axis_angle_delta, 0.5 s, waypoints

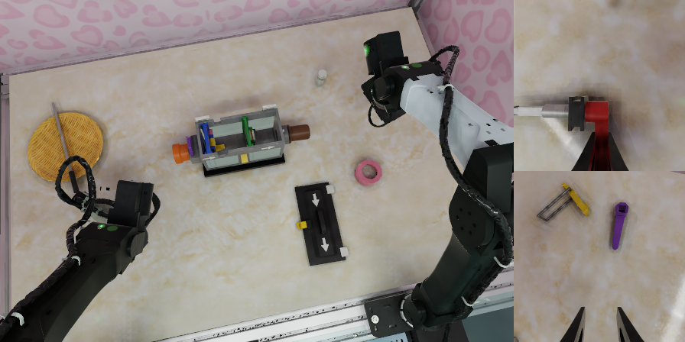R 461 -376 63, 27 -41 -87, -93 -33 -14, 29. L 311 274 21, 34 36 -87, 73 -69 0, 11. Camera 156 3 767, 27 -6 -96, -21 -98 0

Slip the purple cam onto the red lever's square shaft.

right position: 0.7 -4.7 -0.8; rotation: -0.87 0.06 -0.49 15.6; gripper: 2.7
left position: 0.0 0.0 0.0; rotation: 0.37 0.93 0.04 0.1; gripper: 0.0
